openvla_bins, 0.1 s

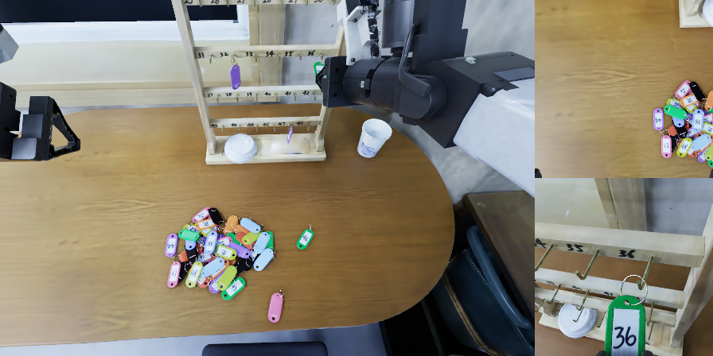R 98 -164 445, -34 -36 87, 94 -16 30, 20. L -276 -40 312, -1 12 99, 100 -1 2, 93. Camera 548, 1 -56 -83

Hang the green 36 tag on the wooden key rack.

128 128 128 128 128 128 44 128 128 128 128 128 128 255
